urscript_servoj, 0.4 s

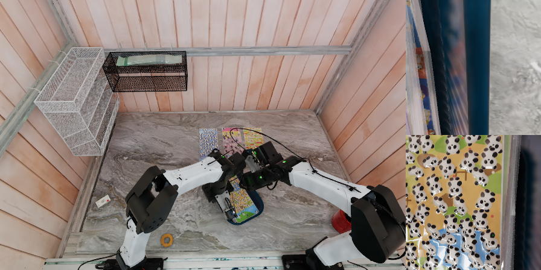R joints 29 86 54 -34 -17 10, 273 -101 94, 20 44 -88, 41 -85 -33, 34. L joints -52 114 87 -63 0 104, 231 12 62, -1 2 -100, -42 91 2, 26. Camera -108 68 874, 63 -1 -78, -2 -100 -1
servoj([0.4987, 1.5061, 0.9396, -0.5873, -0.2944, 0.1762]) # right
rq_move(160) # right
servoj([-0.9060, 1.9966, 1.5176, -1.0990, -0.0030, 1.8067]) # left
rq_move(181) # left

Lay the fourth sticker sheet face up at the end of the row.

servoj([0.5218, 1.5472, 0.8797, -0.5236, -0.2569, 0.2021]) # right
rq_move(159) # right
